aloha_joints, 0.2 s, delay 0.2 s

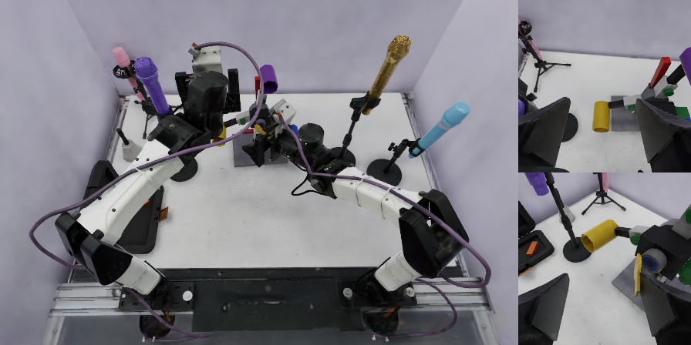R joints 37 90 58 24 -14 4, 363 25 256, 63 77 -12, 77 -64 -10, 80. L joints -37 88 95 -26 -40 -14, 406 127 389, 97 8 -25, 9 -100 1, 79. Camera -157 12 948, 51 1 -86, -1 -100 -1
[-0.654, 1.533, 1.658, -0.460, -0.707, -0.236, 0.86, 0.638, 1.565, 1.009, 0.419, -0.239, 0.076, 0.87]

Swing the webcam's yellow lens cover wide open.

[-0.654, 1.533, 1.658, -0.460, -0.707, -0.236, 0.87, 0.733, 1.613, 1.057, 0.421, -0.128, 0.104, 0.87]
